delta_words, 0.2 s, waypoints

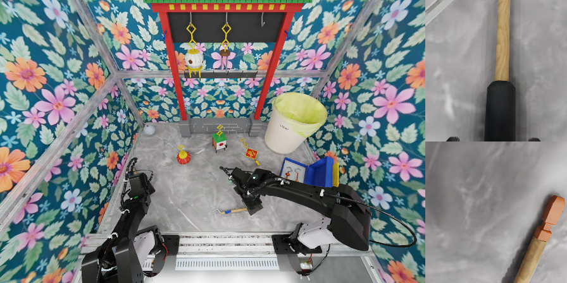R 160 735 212, 0 100 0, 46 0 -89, 89. L -368 752 281, -44 74 50, 76 1 65, 44. Camera 799, 0 78 62, 100 0 0

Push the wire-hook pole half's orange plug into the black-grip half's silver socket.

R left 6 down 21 away 1 tipaway 1 open 1 L left 6 down 4 away 20 tipaway 3 cw 2 tipleft 1 open 1
